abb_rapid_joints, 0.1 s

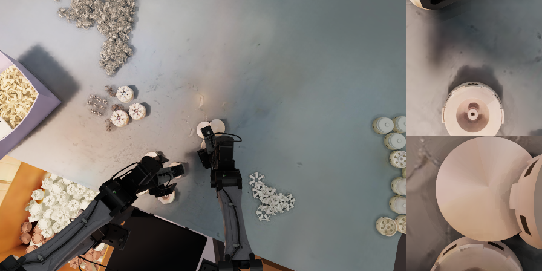R joints 24 120 82 -23 -12 -18, 439 -18 20, 34 38 -86, 70 -71 -4, 63. L joints -24 83 49 -26 15 23, 297 80 75, 33 -42 -85, -78 -63 1, 82. Camera 383 -11 897, 9 4 -99, 36 -93 0
T_ROB_R: MoveAbsJ [23.6,120.1,81.5,-22.6,-11.6,-18.2], vmax, fine, tool0;
T_ROB_R: g_MoveTo 63.2;
T_ROB_L: MoveAbsJ [-23.5,83.2,48.9,-26.0,15.1,23.3], vmax, fine, tool0;
T_ROB_L: g_MoveTo 81.8;

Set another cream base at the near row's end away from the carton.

T_ROB_R: MoveAbsJ [23.3,111.3,82.7,-33.9,-11.4,-17.8], vmax, fine, tool0;
T_ROB_R: g_MoveTo 51.7;
T_ROB_L: g_MoveTo 82.5;
